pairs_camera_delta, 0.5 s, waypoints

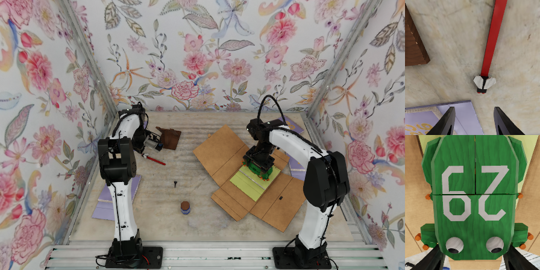R 227 145 893, -6 69 72, 72 54 -45, 64. L -296 66 1014, -9 58 81, -30 76 -58, 45. Camera 878, 1 -64 -77

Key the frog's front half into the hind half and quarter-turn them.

R: position x=+2 y=+13 z=+12 rotation rx=+0.9 ry=-0.5 rz=-0.4 grip=-40 | L: position x=-10 y=+29 z=+23 rotation rx=-2.2 ry=-0.8 rz=-0.1 grip=+1
